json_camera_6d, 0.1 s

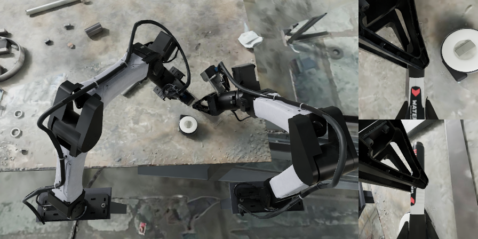R 59 -48 871, -83 8 56, 51 -30 80, 17. L 14 -80 881, 56 40 73, -64 77 7, 18. Camera 881, 1 -34 -94
{"right": {"position": [0.059, -0.048, 0.871], "rotation": [-0.228, -0.951, -0.209, 0.514, -0.300, 0.804], "gripper": 0.017}, "left": {"position": [0.014, -0.080, 0.881], "rotation": [0.529, 0.502, -0.684, -0.638, 0.767, 0.069], "gripper": 0.018}}

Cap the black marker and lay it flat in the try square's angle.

{"right": {"position": [0.060, -0.048, 0.871], "rotation": [-0.228, -0.951, -0.210, 0.514, -0.300, 0.804], "gripper": 0.007}, "left": {"position": [0.010, -0.084, 0.882], "rotation": [0.541, 0.503, -0.674, -0.629, 0.774, 0.074], "gripper": 0.004}}
